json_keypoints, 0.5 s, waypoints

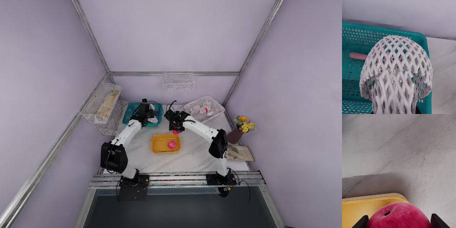R 335 2 163, 38 -2 -92, -6 -100 0, 70. L 446 228 229, 79 1 -61, 8 -99 9, 29. Camera -127 54 891, 64 -1 -77, -1 -100 0
{"right": {"points": [288.9, 4.2, 274.2, 337.3, 47.3, 163.5, 332.3, -42.9, 163.1]}, "left": {"points": [350.4, 227.7, 301.6, 447.6, 204.2, 231.0, 443.7, 252.6, 226.4]}}

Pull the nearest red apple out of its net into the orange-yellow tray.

{"right": {"points": [245.2, 91.6, 256.9, 267.8, 141.7, 143.1, 296.2, 67.6, 143.8]}, "left": {"points": [429.0, 297.4, 300.0, 504.1, 299.0, 204.5, 492.6, 335.5, 203.7]}}
